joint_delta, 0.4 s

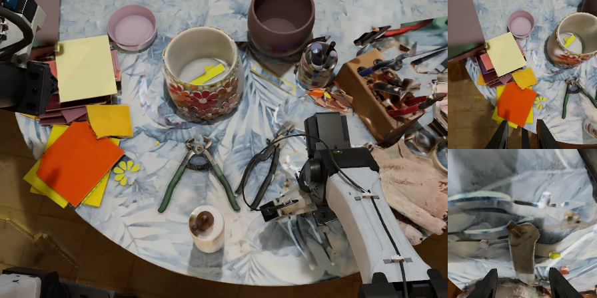R joints 15 94 58 -50 8 -107, 280 -197 50, 8 -12 -99, 85 52 1, 56. L joints 5 78 92 -75 4 5, 304 266 293, 50 -2 -87, -2 -100 1, 32. Camera 60 -55 870, 32 7 -94, 20 -98 0

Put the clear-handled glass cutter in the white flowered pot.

R505537478537505497501
